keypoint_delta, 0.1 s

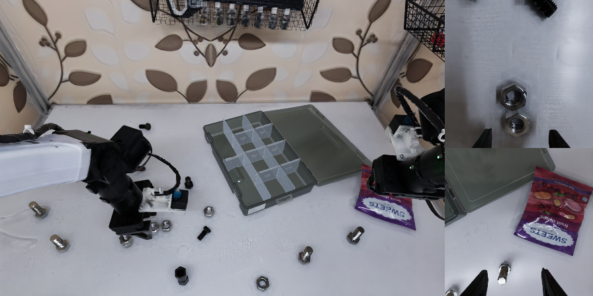R 323 429 295, 5 91 40, 99 0 -11, 50. L -159 536 268, 23 97 -1, 3 -2 -100, 51. Camera 571, 0 74 68, 100 0 0

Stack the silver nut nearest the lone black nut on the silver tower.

R500500500504500500495500501 L502510502500500496500499505
